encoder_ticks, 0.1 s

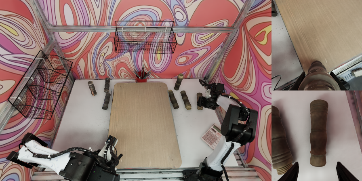R joints -18 110 75 -29 -6 -2, 430 -425 65, 44 -3 -90, -24 -97 -9, 67. L joints -109 51 56 -90 -38 -80, 63 165 211, 55 -27 -79, -44 -90 0, 41. Camera -112 61 894, 63 -2 -78, -2 -100 1
1840,3299,2897,1715,1976,2026,67,812,2624,2690,1026,1613,1137,41

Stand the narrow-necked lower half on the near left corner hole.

1840,3299,2897,1715,1976,2026,66,815,2610,2668,1051,1634,1146,35
